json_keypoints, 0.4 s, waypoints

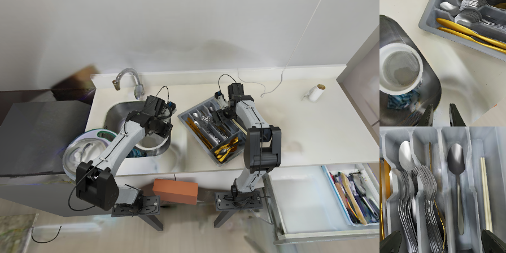R 380 -193 310, 38 19 -91, 44 -90 -1, 91. L 290 80 365, 39 -29 -87, -58 -81 0, 20. Camera -196 -1 1122, 55 -3 -84, -5 -100 0
{"right": {"points": [335.4, -216.1, 418.8, 355.8, -143.2, 310.4, 404.9, -242.9, 309.6]}, "left": {"points": [242.2, 114.7, 470.1, 277.9, 63.8, 365.5, 301.2, 96.2, 365.3]}}

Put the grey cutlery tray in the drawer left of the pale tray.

{"right": {"points": [352.4, -199.3, 418.9, 369.2, -122.7, 312.2, 425.9, -219.1, 310.5]}, "left": {"points": [242.1, 114.6, 470.1, 277.6, 63.5, 365.4, 301.3, 96.5, 365.3]}}
